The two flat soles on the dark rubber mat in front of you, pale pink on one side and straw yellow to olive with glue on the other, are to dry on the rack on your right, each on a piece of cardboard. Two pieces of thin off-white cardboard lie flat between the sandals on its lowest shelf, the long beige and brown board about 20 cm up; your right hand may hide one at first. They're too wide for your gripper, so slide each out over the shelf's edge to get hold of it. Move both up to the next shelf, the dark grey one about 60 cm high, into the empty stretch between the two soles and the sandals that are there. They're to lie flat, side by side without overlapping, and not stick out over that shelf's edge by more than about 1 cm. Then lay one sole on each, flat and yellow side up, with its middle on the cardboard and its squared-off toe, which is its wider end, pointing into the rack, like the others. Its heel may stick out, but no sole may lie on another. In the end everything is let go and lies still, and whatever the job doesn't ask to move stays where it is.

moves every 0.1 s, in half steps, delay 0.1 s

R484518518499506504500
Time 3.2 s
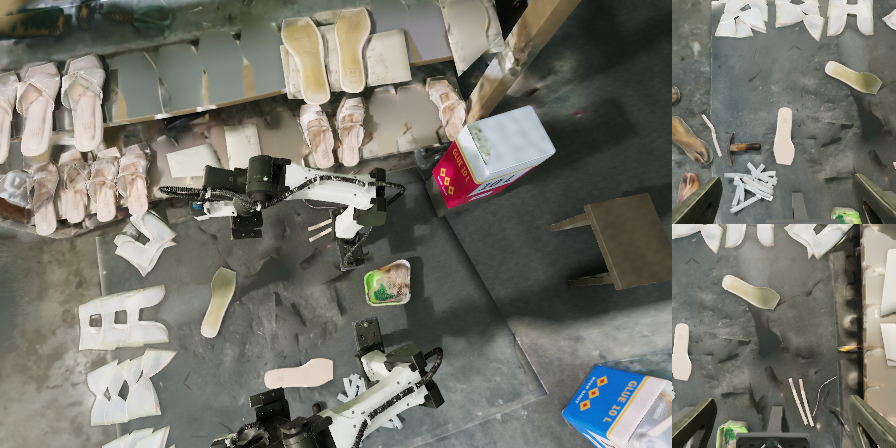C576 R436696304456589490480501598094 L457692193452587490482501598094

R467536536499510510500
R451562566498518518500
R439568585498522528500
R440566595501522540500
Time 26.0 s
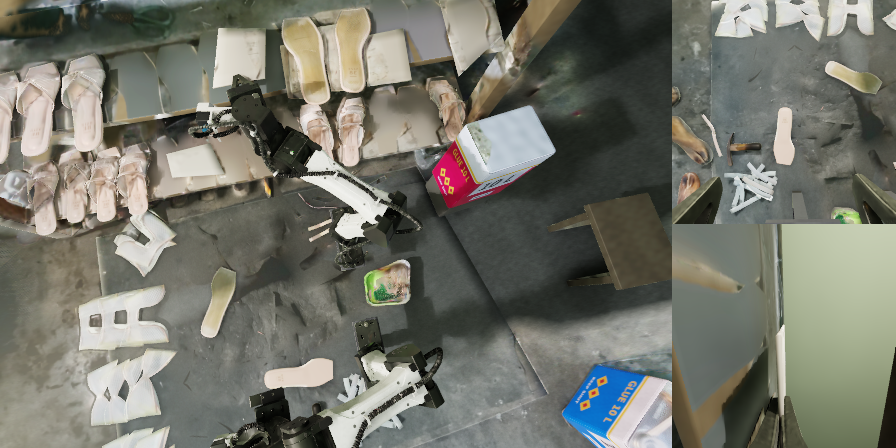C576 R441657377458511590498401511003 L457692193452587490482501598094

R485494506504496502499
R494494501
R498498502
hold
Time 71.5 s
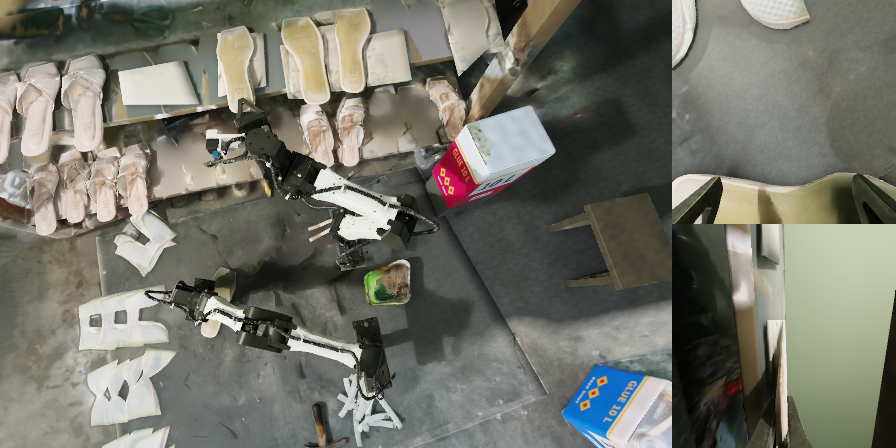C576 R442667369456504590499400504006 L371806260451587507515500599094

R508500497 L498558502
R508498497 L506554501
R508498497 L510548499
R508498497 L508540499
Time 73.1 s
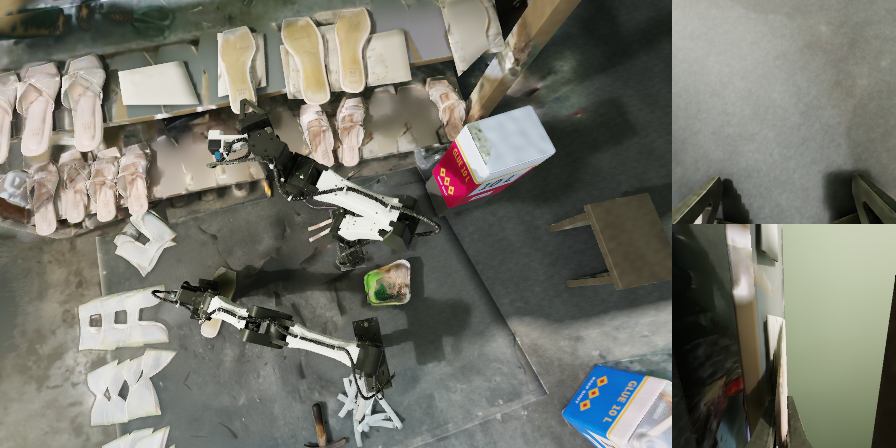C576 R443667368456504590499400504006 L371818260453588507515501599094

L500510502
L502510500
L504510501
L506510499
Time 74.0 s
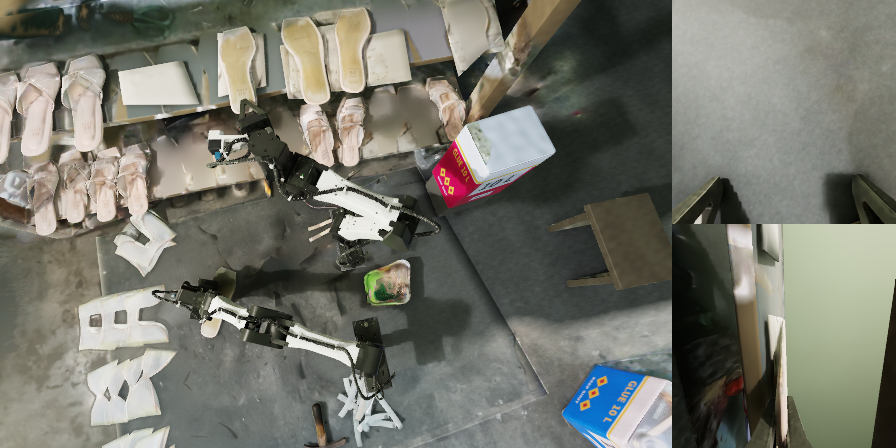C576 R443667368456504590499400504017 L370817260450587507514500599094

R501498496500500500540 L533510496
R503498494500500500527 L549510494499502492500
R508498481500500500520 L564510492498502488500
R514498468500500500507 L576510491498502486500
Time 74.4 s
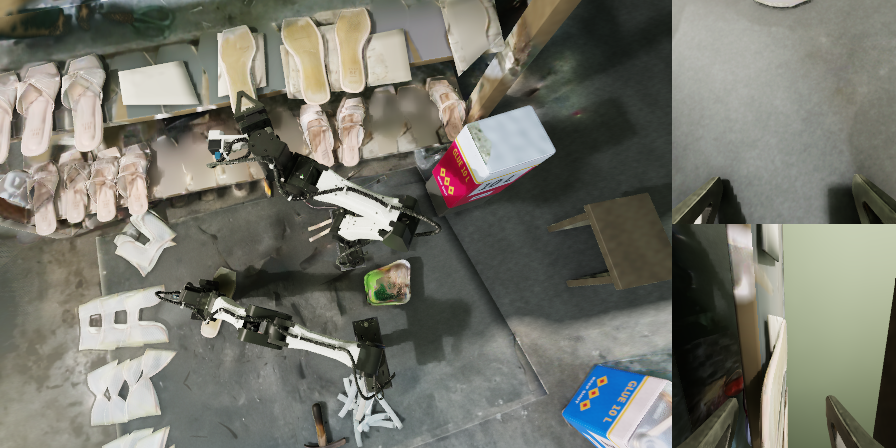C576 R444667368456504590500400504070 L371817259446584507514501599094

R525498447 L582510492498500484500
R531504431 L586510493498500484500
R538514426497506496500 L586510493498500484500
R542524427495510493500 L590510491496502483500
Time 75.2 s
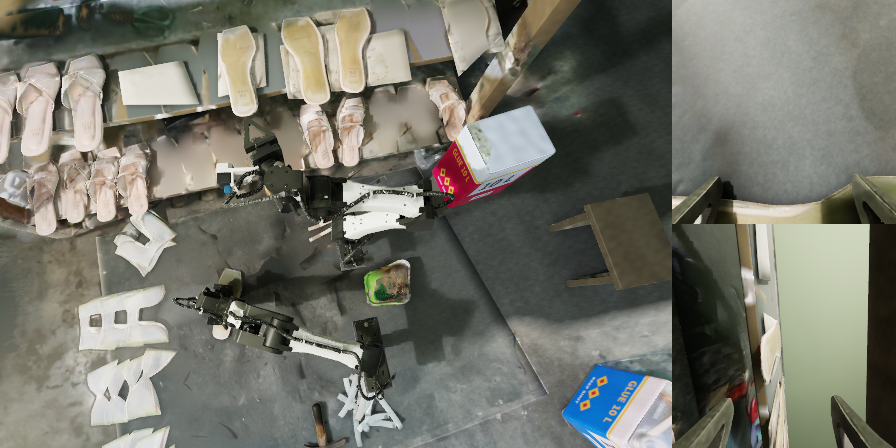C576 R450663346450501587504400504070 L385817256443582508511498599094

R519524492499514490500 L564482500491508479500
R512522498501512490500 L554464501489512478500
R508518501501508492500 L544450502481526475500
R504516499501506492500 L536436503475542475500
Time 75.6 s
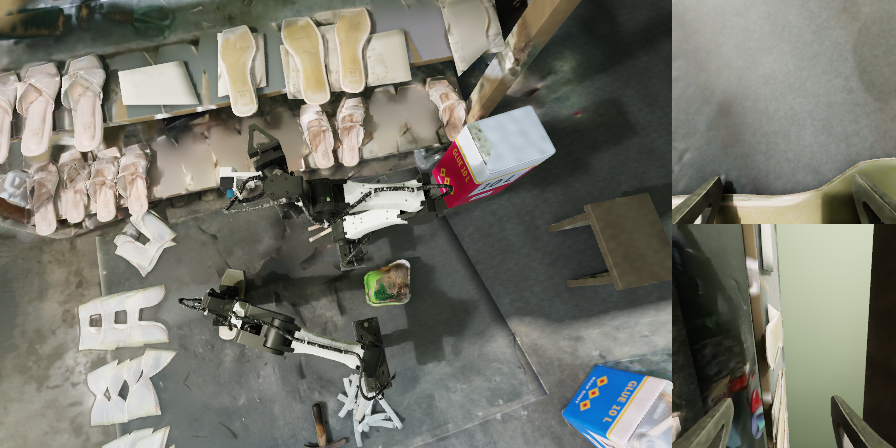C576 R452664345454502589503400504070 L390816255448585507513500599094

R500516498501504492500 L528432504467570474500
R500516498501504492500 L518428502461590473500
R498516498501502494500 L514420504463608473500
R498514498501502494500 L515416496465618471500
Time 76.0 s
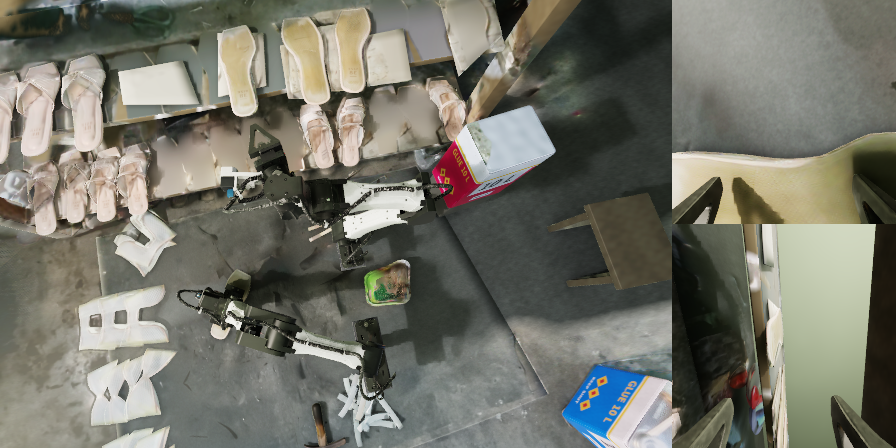C576 R453665345456503590502400504070 L395814255464593506547512588094

R498510498 L519410492471624472500
L527410491477628473500
L545414492484632470500
L557414493488634468500
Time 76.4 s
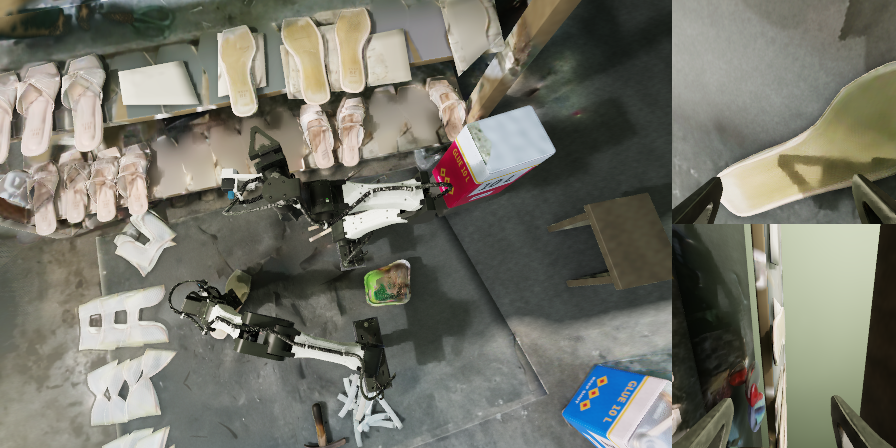C576 R453666345456503590500400503070 L394805252479597509587515547094

L561416496496626471500
L565424496502616472500
L565440496506592472500
L557448499507570477500
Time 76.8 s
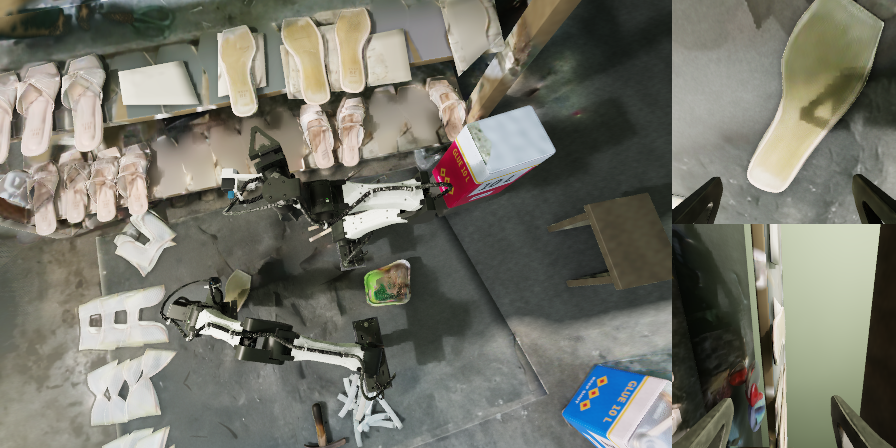C576 R453666345456503590500400503070 L397795251494599513600507496094

L548464502506546481500
L544476506506530483500
L533480506506518487500
L525478507505512489500
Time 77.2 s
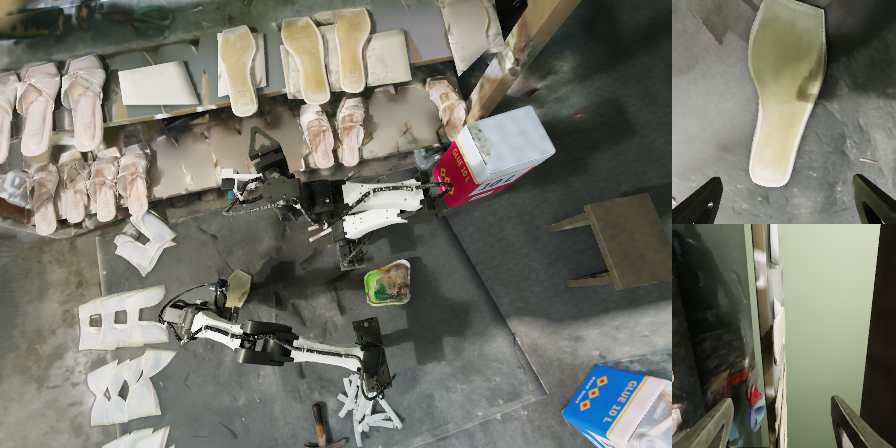C576 R453666345456503590500400503070 L401793250501599514598502480094

L521476509505508491500
L519476508505506491500
L517480506505504493500
L514484504503504494500
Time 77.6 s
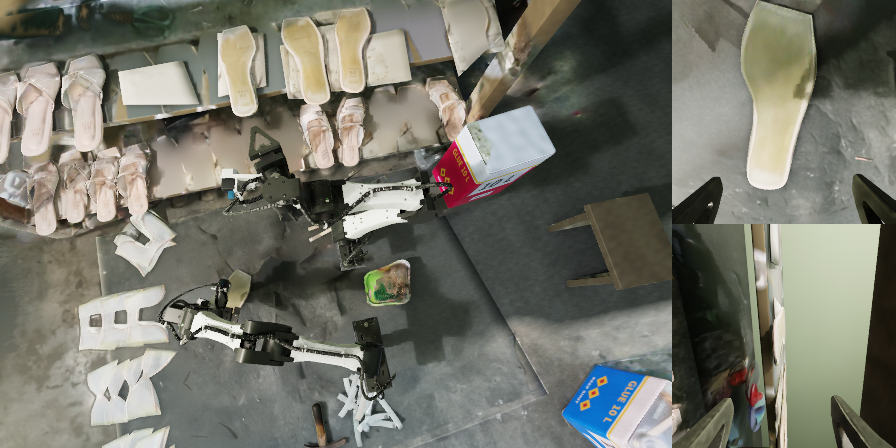C576 R453666345456503590500400503070 L402792251504599516597500477094

L510486501
L504488501
L498488502
L494488501
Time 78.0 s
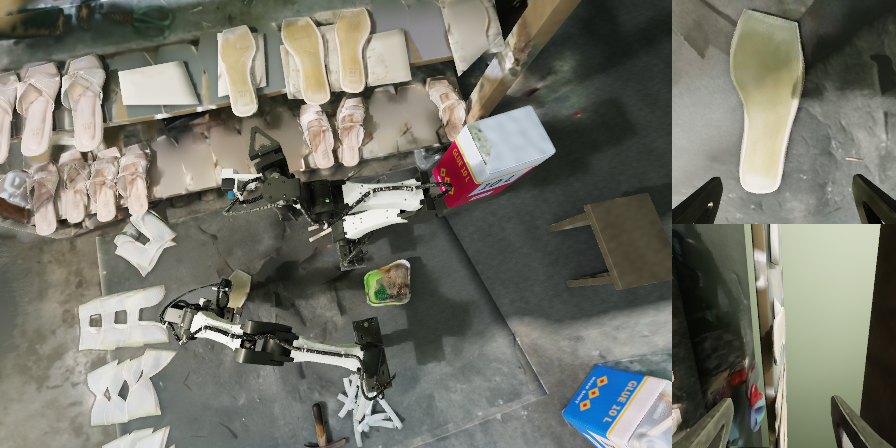C576 R453666345456503590500400503070 L404792251507598516597497476094

L494488501
L494488501
L494488501
L494490501
L494490501
L494490501
L494490501
L474508466470506512500
L454526430441512523500
L442552434434516526500
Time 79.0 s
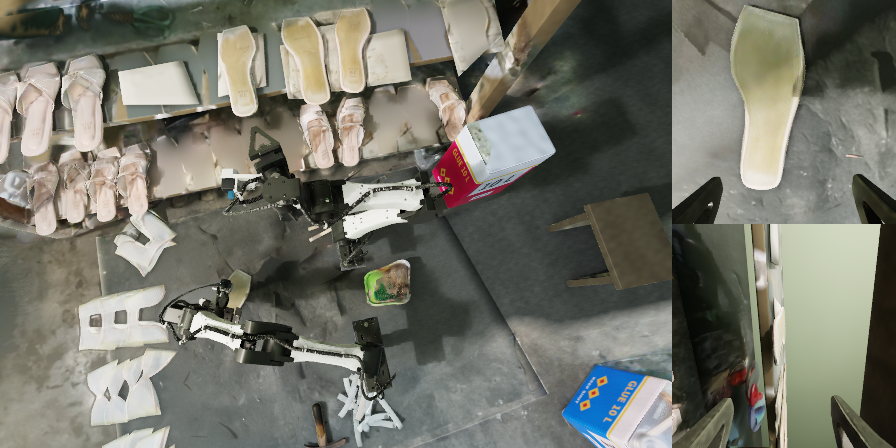C576 R453666345456503590500400503070 L402791248503600509597500475094

L444582453439518522500
L458616483454516512500
L480642495465514504500
L501640494476510497500
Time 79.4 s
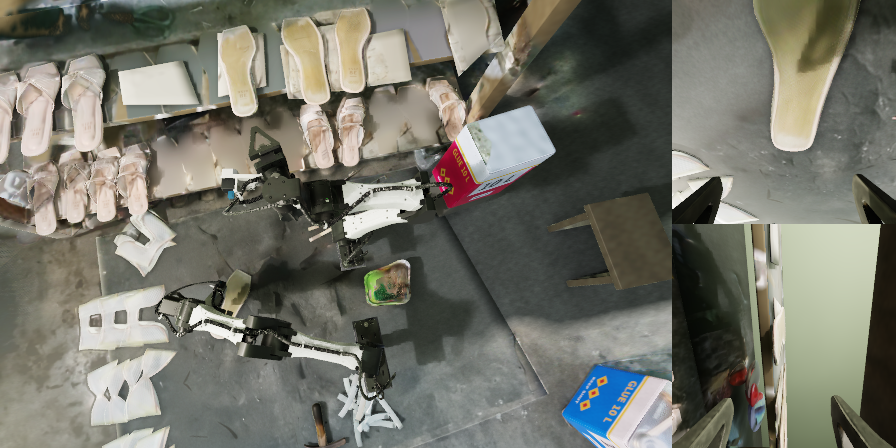C576 R453666345456503590500400503070 L392797246490599489594506468094

L507622489482506496500
L506598487486504498500
L505588489488504498500
L510582487488504497500
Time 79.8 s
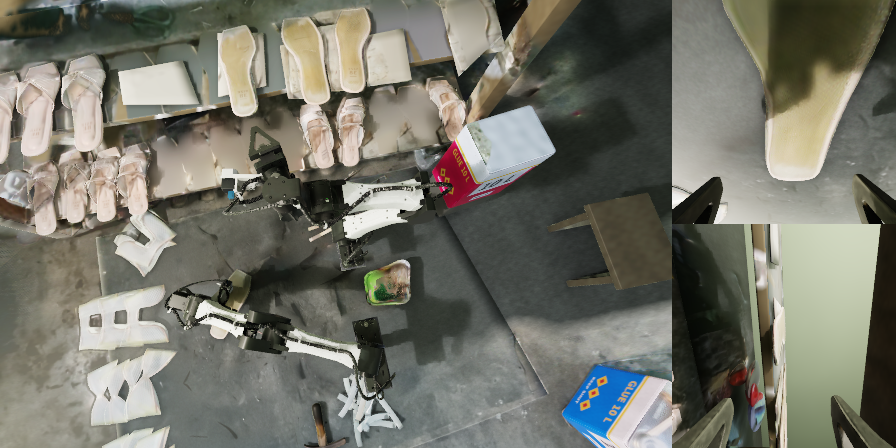C576 R453666345456503590500400503070 L392807246491599486594503466094

L511580489488502497500
L516576488489502495500
L520574486489502495500
L520568486489502495500
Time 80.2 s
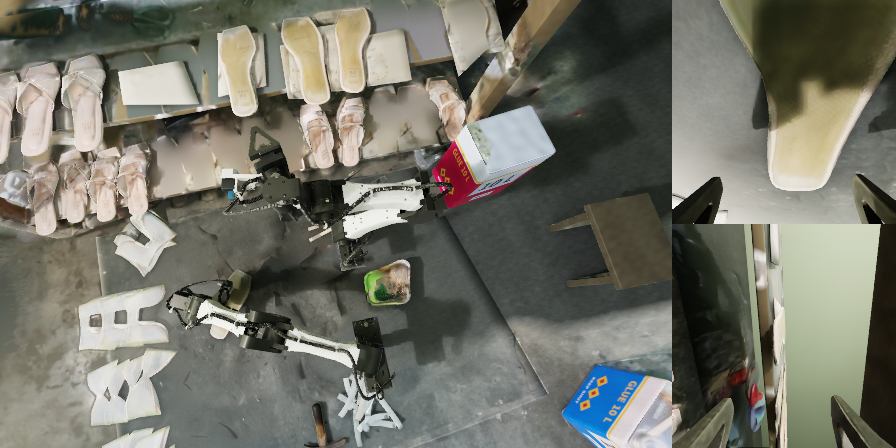C576 R453666345456503590500400503070 L391810246490598485594504466094

L522566487489502495500
L524566487489502495500
L524566487489502493500
L526566487489502493500
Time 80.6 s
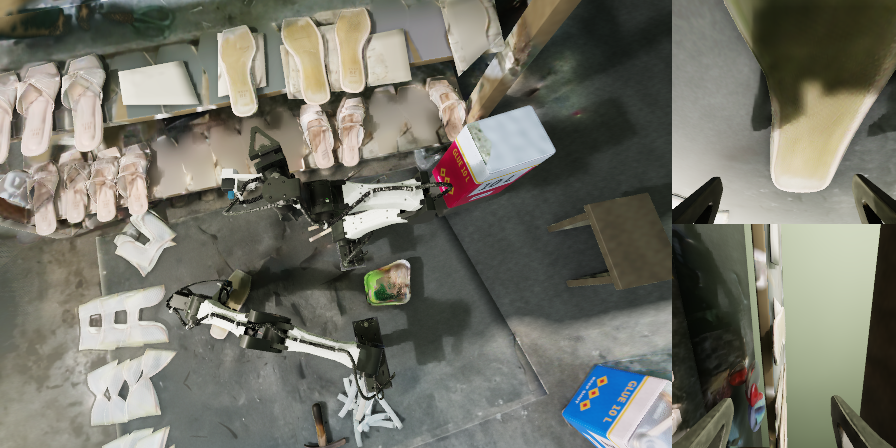C576 R453666345456503590500400503070 L391810246490598485594505466094

L524564487489502493500
L524558489491502493500
L517542492493502495500
L506518497
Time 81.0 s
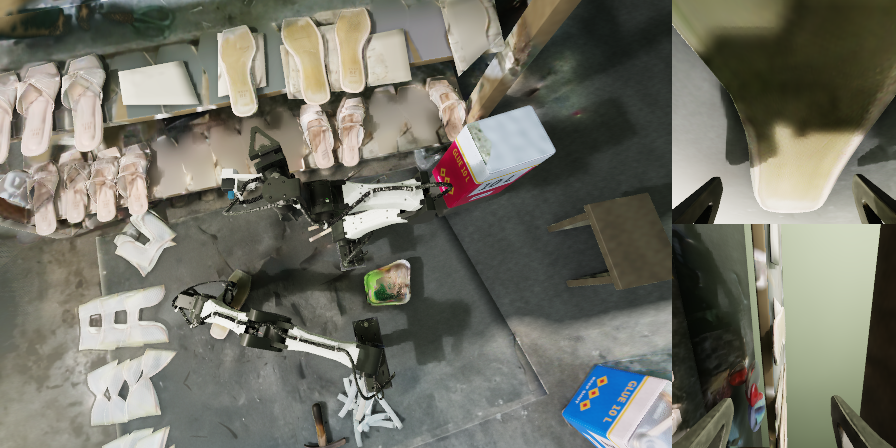C576 R453666345456503590500400503070 L395818244493598481594500465094

hold
hold
hold
hold
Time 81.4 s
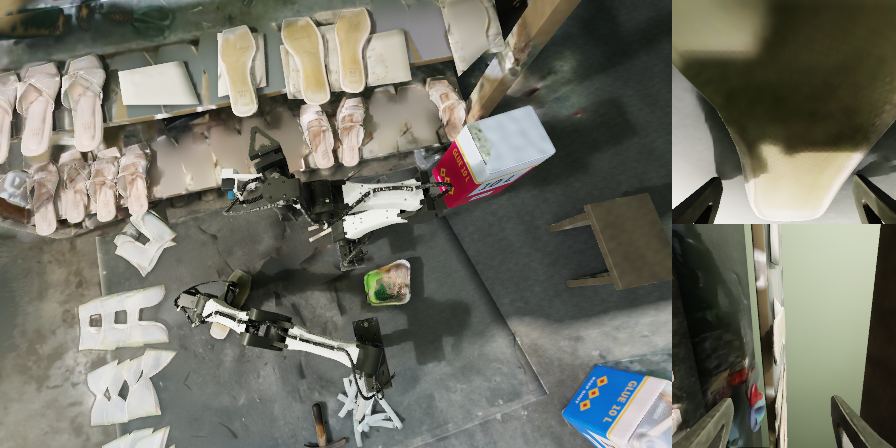C576 R453666345456503590500400503070 L394818244492598480593501464094

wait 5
L504502499499500496500
L506506497495500493500
L506504497495500495500
L511504495497500496500
L517506496497500494500
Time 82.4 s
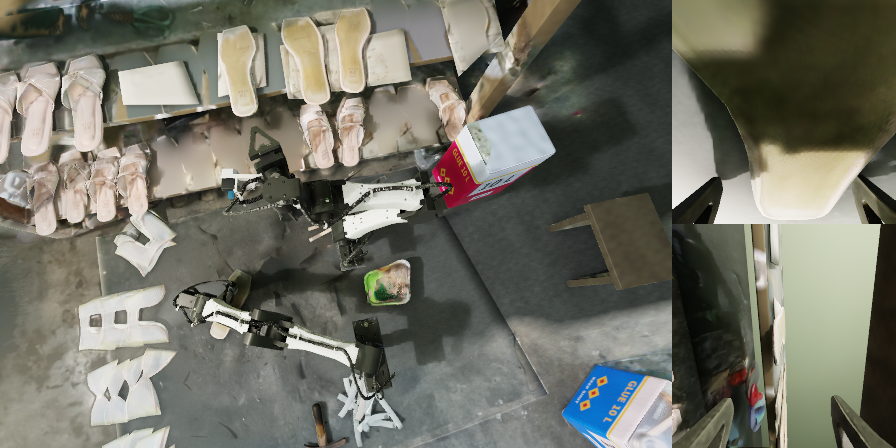C576 R453666345456503590500400503070 L393818244492597479593500464094

L512504498
L510504497
L510504497
L510504497
L510504497
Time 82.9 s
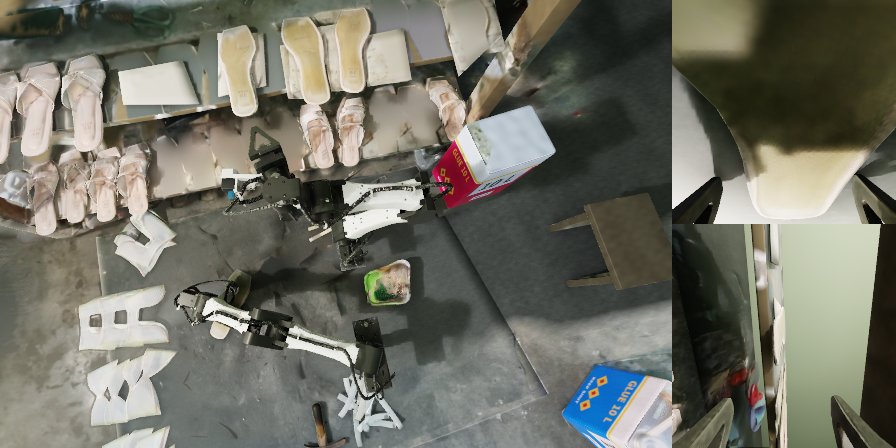C576 R453666345456503590500400503070 L393818244492597478593500464094

L508504497
L508504499
L506504499
L506504499
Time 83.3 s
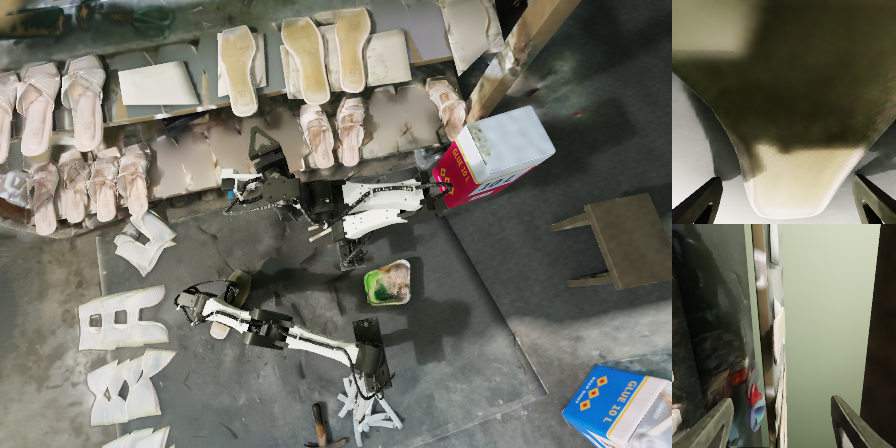C576 R453666345456503590500400503070 L394818244493597478593499464094

L506504499
L504504501
L506504501
L504504501
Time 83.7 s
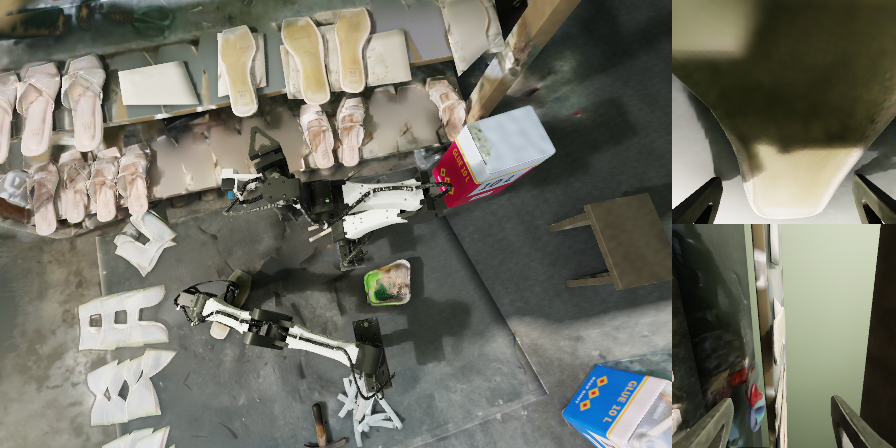C576 R453666345456503590500400503070 L394818244493597478593498464094

L504504501
L504504501
L504504501
L504504501
R490508487501492496500 L504504499500500498460
R479518473501484492500 L504504501500500498460
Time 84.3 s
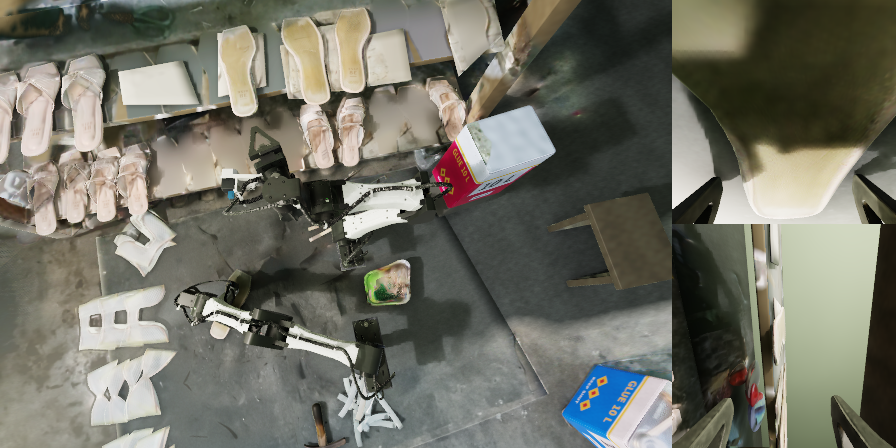C576 R453666345456503590500400503070 L394818244493597478593498464076

R469530456502474488500 L504504501500500498460
R466540447502470484500 L504504501500500498460
R464550435503462480500 L504502499500500498460
R465556425503458478500 L502500500500500500460
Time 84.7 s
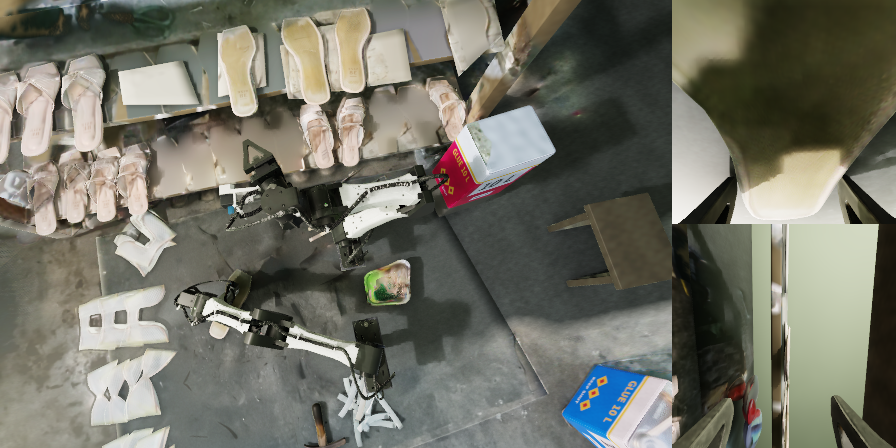C576 R447671336443505582494400502070 L394818244493597478593498464072

R468562417505454476500 L504486501
R473566412505452474500 L502472500
R481570411507452473500 L502442498
R487570410507452475500 L498412500
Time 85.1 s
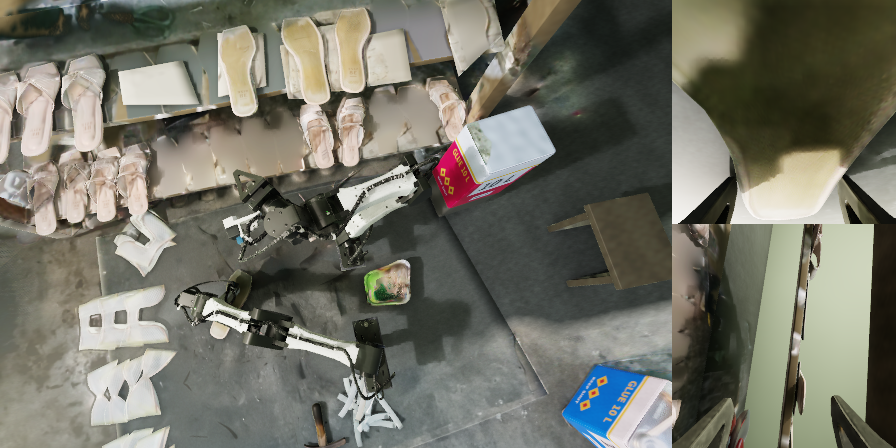C576 R441680321424511564483402496070 L395818243495597477593497464072

R495572411509454475500 L499380504506492501490
R501572411511454475500 L491348509511484505490
R511572413511454475500 L490330517521462509490
R517572413513454475500 L491320525529444512490
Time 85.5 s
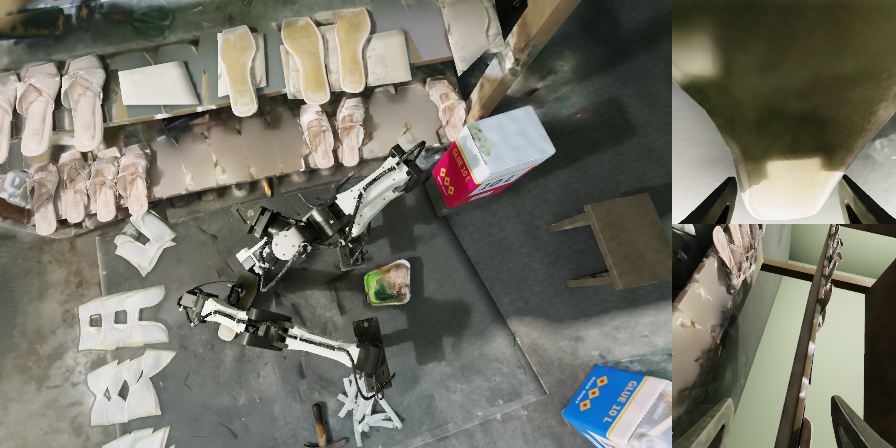C576 R440690305411518541474405485070 L403812243507597478594486469072

R527574417513454475500 L509330525535420507490
R530576421515454476500 L529346522541402497490
R538578426517454476500 L545358526540392489490
R543578429519454476500 L551360531538386483490
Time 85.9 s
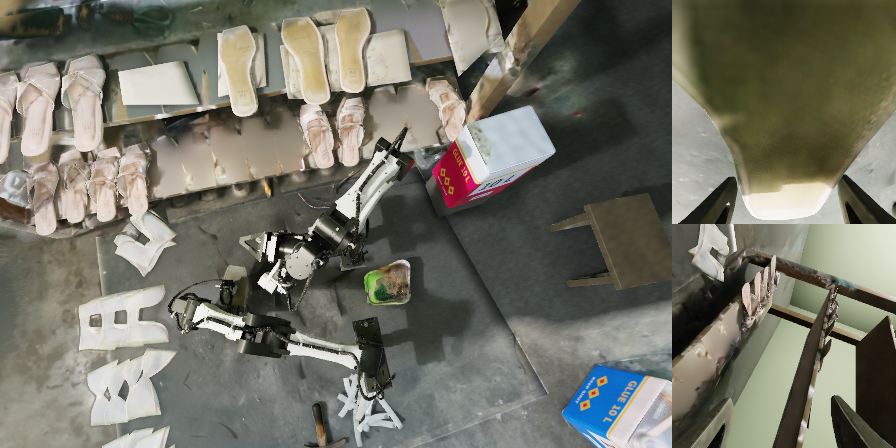C576 R445701290405526517470409470070 L412797244521598497598480508072

R551578434521454476500 L552356539535384478490
R554578438521454478500 L551350545533384476490
R559580447523454479500 L551346545530386472490
R562580453523454481500 L553344545528388467490
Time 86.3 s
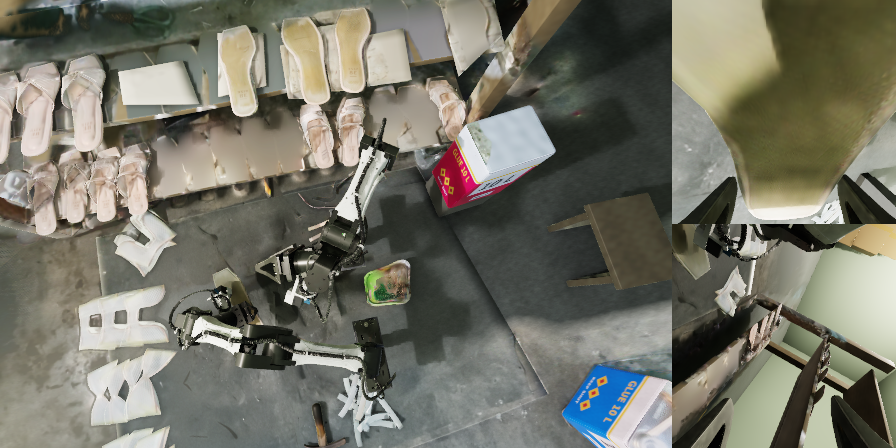C576 R453713277406535493472416454070 L426785247536591522573458554072

R566578460525454481500 L551344545525390461490
R569578466526456483500 L551344543524392455490
R564574476528460485500 L551346543522394450490
R557574483528462487500 L553346541523396444490
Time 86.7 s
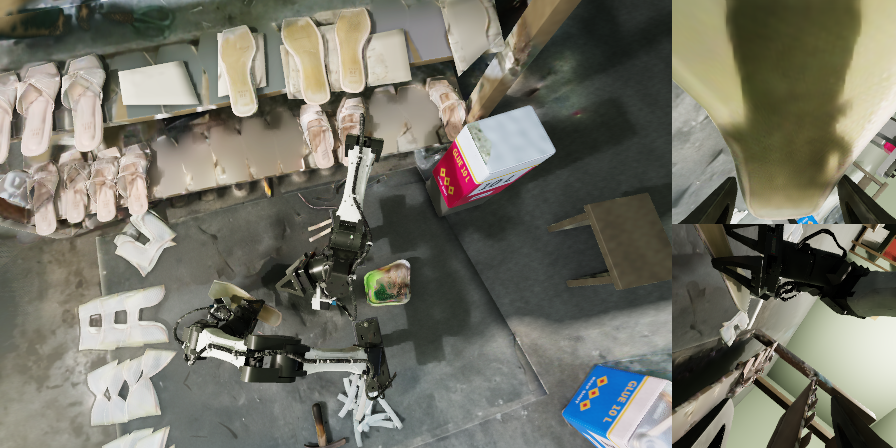C576 R464724268414544472481424438070 L439771251541577548522440577072

R541568491526470489500 L546354536521408448490
R531562494523474491500 L534364533520418452490
R517548494519480494500 L519386527516438466490
R507540491515482496500 L509404521515452478490
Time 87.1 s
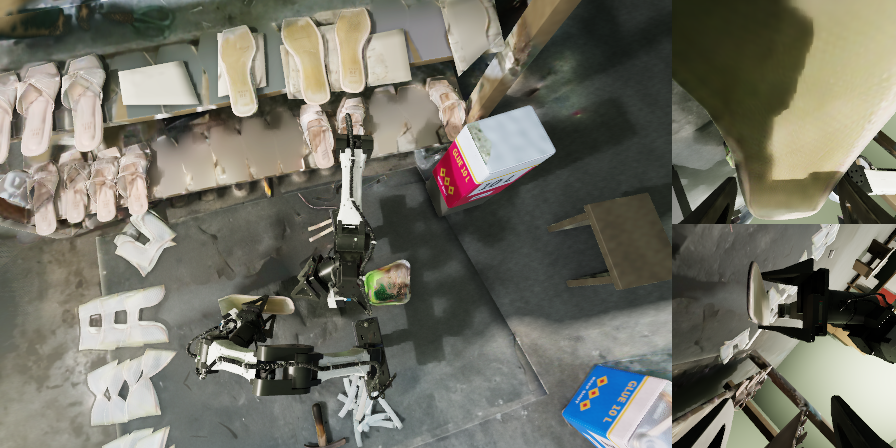C576 R470734266421551466487432428070 L448758255539562568470438573072

R496524487508488499500 L496424516511470493490
R488512486504492501500 L491434511509480505490
R485502490 L487442506508488513490
R487498490 L487444504508492517490
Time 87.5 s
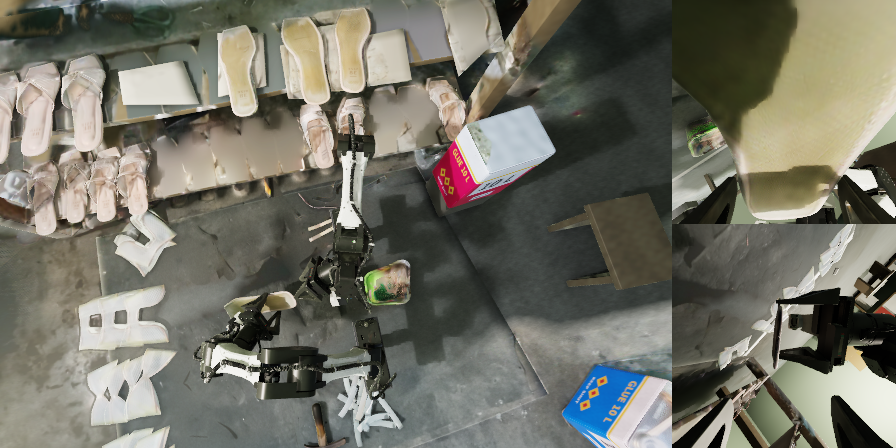C576 R470738265424554464489435425070 L450755256538556573456441568072

R491496493 L488446502506494519490
R492496497 L486448502506494519490
R494496499 L488452502506496519490
R494498501 L490464503504498515490
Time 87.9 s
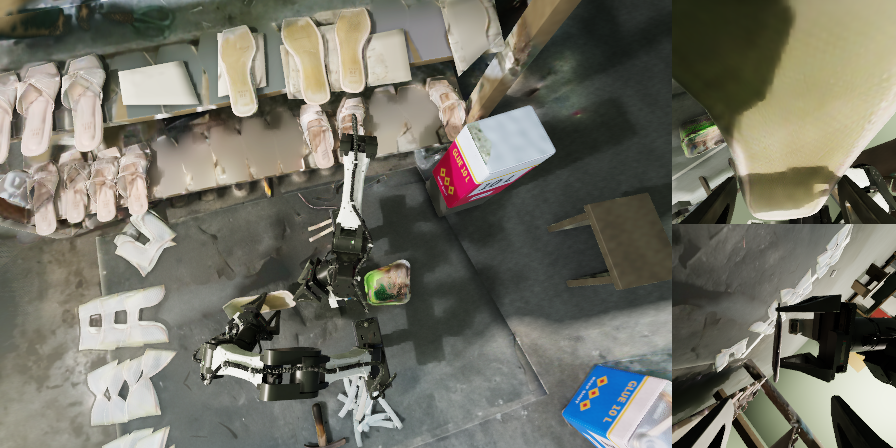C576 R469738264425554462491434425070 L449751257534556575456439566072

R494498503 L494480501503500510490
R494498501 L496492501501500506490
hold
hold
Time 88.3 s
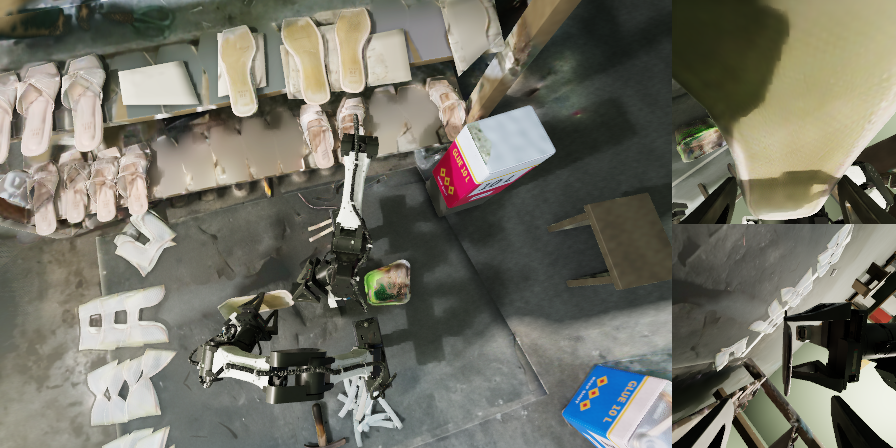C576 R468738264424553463491434425070 L448748257532556576458437565072

hold
hold
hold
hold
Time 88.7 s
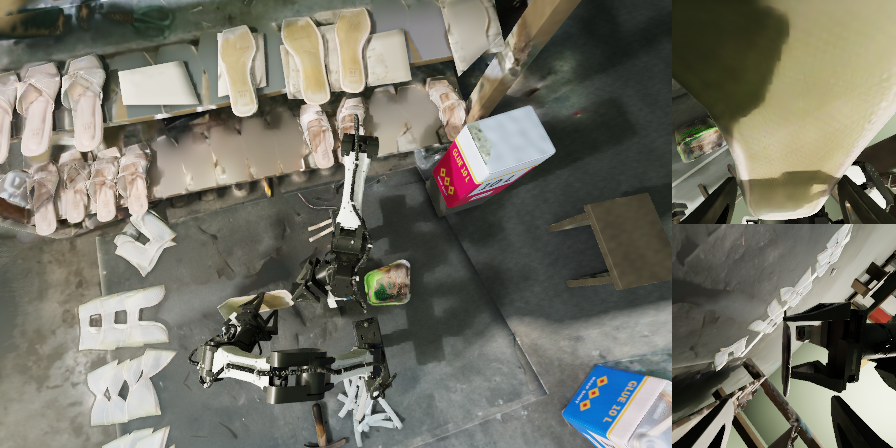C576 R468738264424553463491434425070 L448748257532557576458436565072

hold
hold
hold
hold
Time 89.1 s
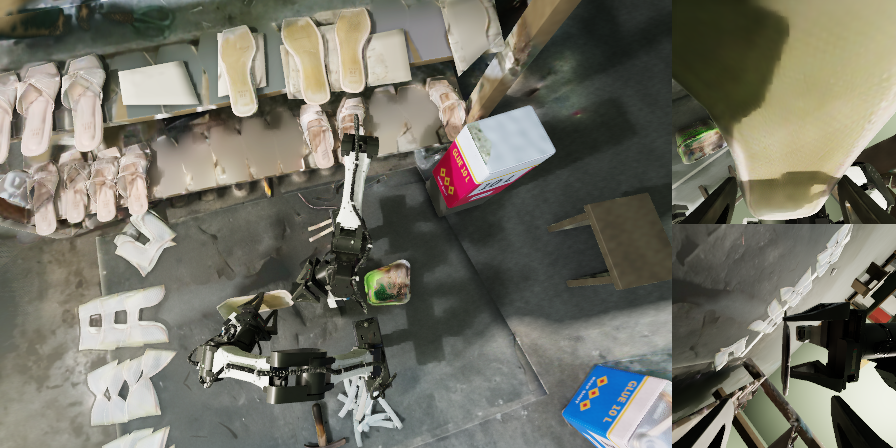C576 R468738264424553463491434425070 L448748257531557576459436565072

hold
R483512492500500500495
R464524481500500500495
R453530474498498500492
R455530460498494502492
R471514458496490501492
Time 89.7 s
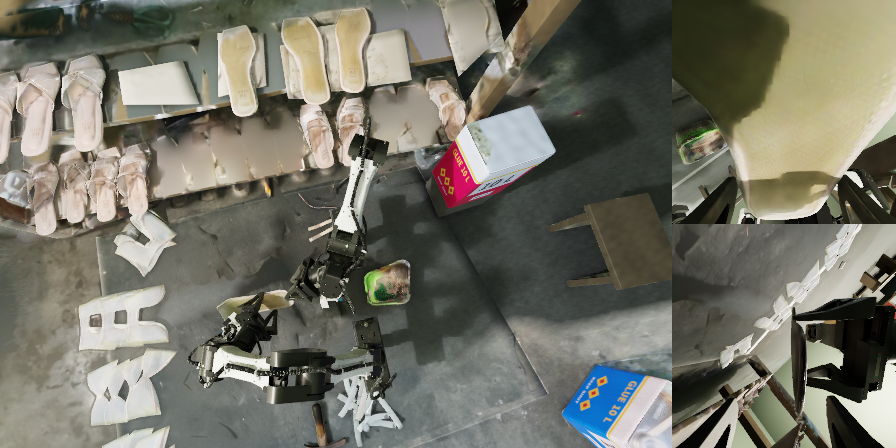C576 R461743264423555467487436424060 L448748257531557576459436565072

R485498462492488503492
R496488471492490503492
R499490480494494503492
R500494488496496501492
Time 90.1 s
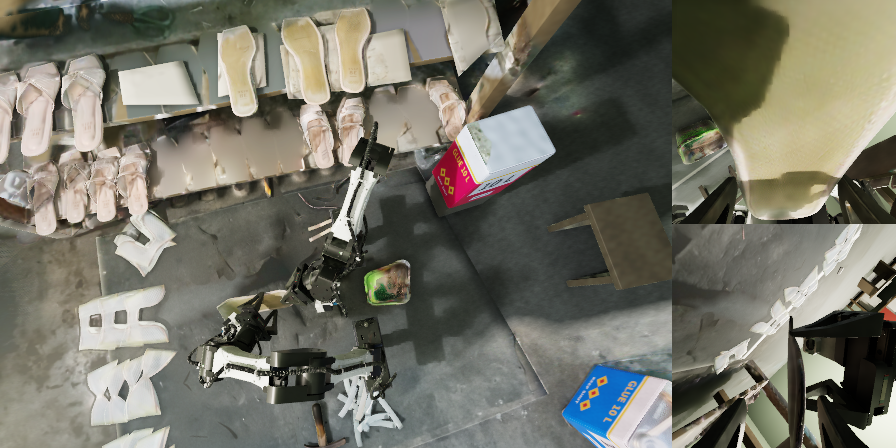C576 R459744260424554464490435425048 L448748257531557576459436565072

R501498492498498500492
R501500494498498500492
R501500496500498500492
R501500496500498500492
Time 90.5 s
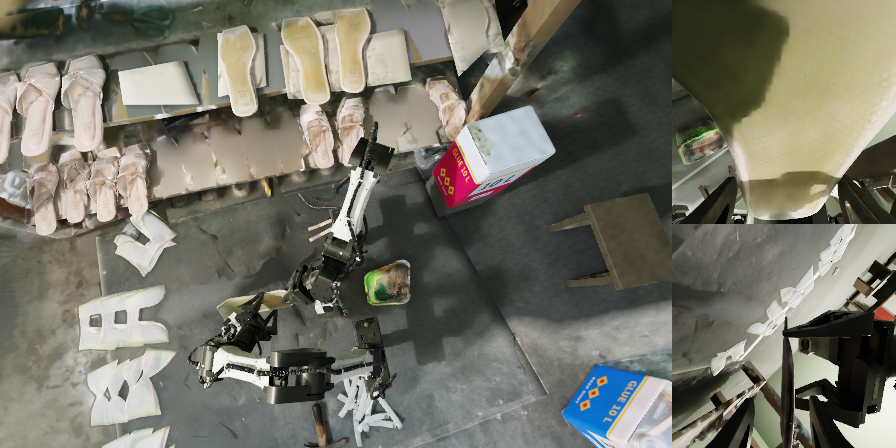C576 R459744259424553463491434426036 L448748257531557576459436565072

R502502498500500500492
R502500500500500500492
R500500500500500500492
R500500502500500500492
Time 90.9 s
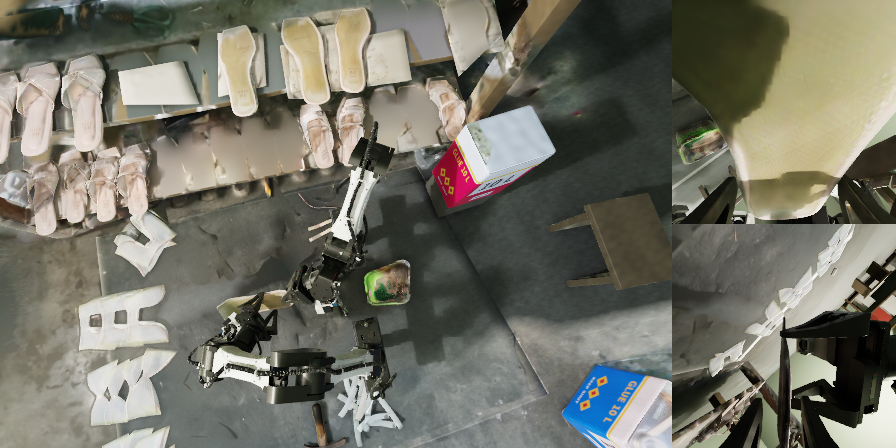C576 R459744259424553462491434426025 L448748257531557576459436565072

R500502500500500500492
R500502500500500500492
R500502500500500500492
R500500500500500500493
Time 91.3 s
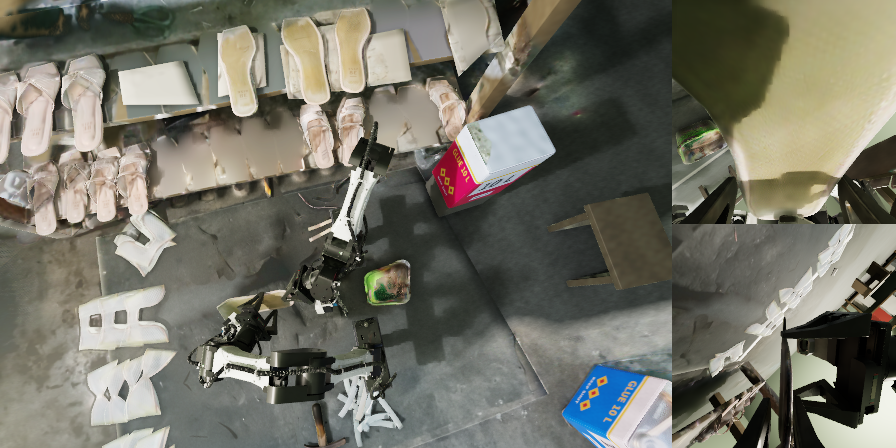C576 R459744259424553462491434426013 L448748257531557576459436565072

R500498500500500500495
R500500500500500500495
R502502502502500498495
R502502502502500498495
